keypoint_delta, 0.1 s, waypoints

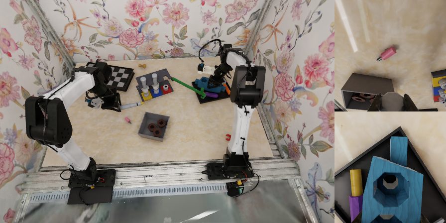R 224 773 669, -29 94 15, 38 -3 93, 54. L -253 715 473, 26 97 1, -4 0 100, 27. Camera 834, -2 85 53, 100 3 0

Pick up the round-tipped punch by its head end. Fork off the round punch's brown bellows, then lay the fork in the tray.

R502491501514498540483500465 L498500500504500472502500526
